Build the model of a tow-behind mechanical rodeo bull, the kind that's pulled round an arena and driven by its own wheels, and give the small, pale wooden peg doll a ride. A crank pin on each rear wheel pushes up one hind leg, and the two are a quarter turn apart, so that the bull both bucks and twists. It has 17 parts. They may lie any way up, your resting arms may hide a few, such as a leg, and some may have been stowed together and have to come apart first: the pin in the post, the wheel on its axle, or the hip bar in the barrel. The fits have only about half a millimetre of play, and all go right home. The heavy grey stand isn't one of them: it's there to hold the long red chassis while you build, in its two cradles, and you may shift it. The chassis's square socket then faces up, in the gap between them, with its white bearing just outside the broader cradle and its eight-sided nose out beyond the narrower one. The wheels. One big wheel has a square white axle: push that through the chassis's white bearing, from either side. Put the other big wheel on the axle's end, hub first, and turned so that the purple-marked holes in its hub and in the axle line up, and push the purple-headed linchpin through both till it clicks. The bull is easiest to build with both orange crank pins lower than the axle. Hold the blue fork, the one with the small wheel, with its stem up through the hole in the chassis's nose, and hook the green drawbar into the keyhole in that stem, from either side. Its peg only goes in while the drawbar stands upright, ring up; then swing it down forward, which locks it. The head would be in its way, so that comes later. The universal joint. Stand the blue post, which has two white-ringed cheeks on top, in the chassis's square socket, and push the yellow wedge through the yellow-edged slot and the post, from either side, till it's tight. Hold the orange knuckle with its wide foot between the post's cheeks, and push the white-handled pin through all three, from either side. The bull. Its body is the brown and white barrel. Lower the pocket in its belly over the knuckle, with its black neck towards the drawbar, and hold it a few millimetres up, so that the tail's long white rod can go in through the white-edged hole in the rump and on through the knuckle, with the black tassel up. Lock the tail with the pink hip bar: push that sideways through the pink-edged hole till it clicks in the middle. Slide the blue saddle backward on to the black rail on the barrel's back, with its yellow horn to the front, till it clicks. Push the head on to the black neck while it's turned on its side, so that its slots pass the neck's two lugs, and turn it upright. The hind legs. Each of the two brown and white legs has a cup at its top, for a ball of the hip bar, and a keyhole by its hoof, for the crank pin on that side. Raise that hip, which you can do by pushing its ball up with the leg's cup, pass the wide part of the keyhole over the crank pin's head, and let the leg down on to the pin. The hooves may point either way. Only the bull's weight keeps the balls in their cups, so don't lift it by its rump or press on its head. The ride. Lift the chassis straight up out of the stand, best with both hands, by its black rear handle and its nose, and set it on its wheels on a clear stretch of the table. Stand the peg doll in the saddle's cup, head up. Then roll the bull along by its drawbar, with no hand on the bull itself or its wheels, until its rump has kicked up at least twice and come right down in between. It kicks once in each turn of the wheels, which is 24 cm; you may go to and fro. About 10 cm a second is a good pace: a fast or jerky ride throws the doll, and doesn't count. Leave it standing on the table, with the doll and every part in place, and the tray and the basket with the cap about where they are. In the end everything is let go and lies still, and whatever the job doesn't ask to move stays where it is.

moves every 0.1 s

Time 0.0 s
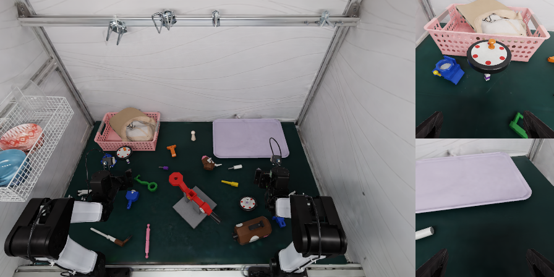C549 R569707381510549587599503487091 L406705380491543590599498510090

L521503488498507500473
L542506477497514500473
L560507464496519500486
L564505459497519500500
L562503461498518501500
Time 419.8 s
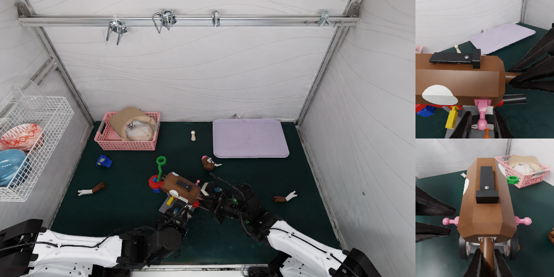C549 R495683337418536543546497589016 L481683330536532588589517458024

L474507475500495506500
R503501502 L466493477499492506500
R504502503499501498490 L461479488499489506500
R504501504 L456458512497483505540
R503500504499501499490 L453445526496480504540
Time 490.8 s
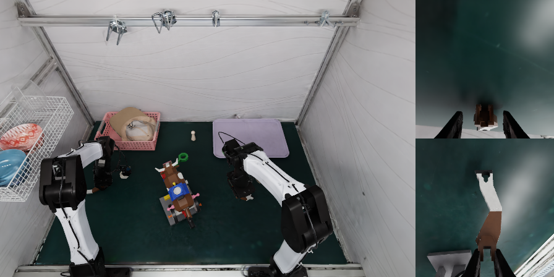C549 R531696347499600497539497408018 L383721372467594490535502407045

R428482480480498531490
R427480481480498532490
R427479482480498532490
R429480485481498531490
R430480487482498530490
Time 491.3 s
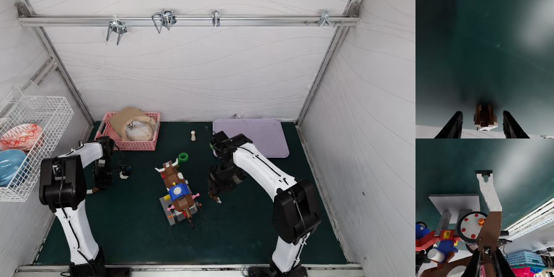C549 R503685343460589479546500411018 L383721372467594490535502407045

R451493492489500517490
R470505499496502505490
R484510499
R489510499498501499490
R493510498497500499490
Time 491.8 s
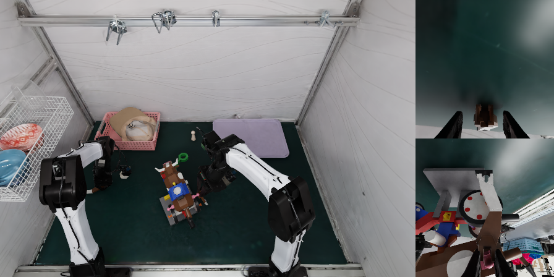C549 R495684342453585476546501411018 L383721372467594490535502407045

R494509497496500500490
R495509497496500500490
R495509497496500500490
R495509497496500500490
R495509497496500500490
R495509497496500500490
R495509497496500500490
R496508497496500500490
R497505498
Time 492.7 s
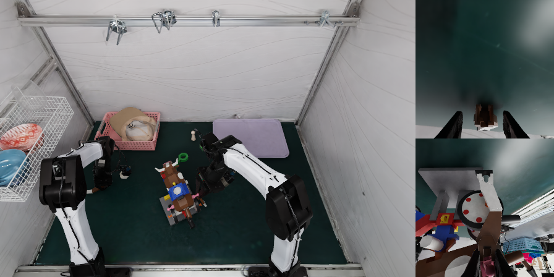C549 R494686342453585474546499411018 L383721372467594490535502407045

R499502498
hold
hold
hold
hold
hold
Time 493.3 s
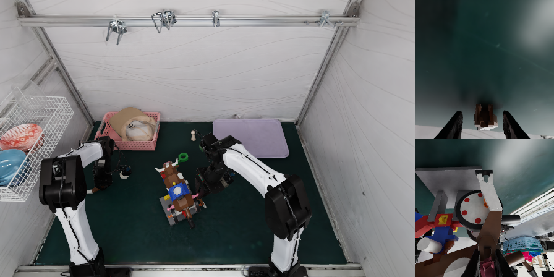C549 R493686341453584473546498411018 L383721372467594490535502407045

R503497497499499501490 L500500500499500500460
R505494494497499502490 L500500500499500500460
R505493496498500501490 L500500500499500500477
R505494498 L500500502500500500480
R504492499 L500500502500500500480
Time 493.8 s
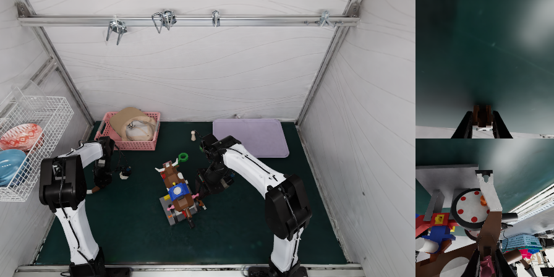C549 R493686340453583471546496412018 L383721372467594489535501406021

R504490499500500499490 L500500503501500500480
R502488498 L500500502
R500486499
R500480500499499503490
R500475500496499505490
